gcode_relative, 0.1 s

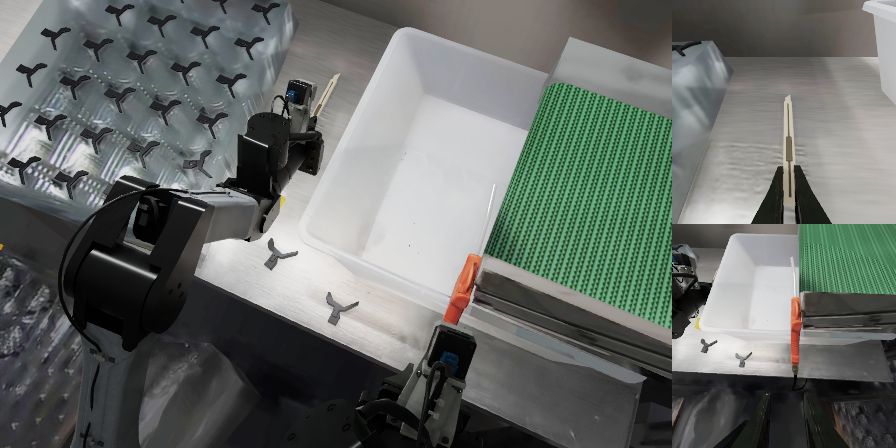R 241 -51 249, 75 0 -66, 1 -100 1, 29. L 605 236 22, 92 0 -39, 0 -100 0, 10. Camera 151 0 781, 36 15 -92, 38 -93 0

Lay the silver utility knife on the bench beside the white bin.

T1 G91 G1 X0.0 Y0.0 Z0.0 A0.0 B0.0 C0.0 S30.2
T2 G91 G1 X0.0 Y0.0 Z0.0 A0.0 B0.0 C0.0 S3.8
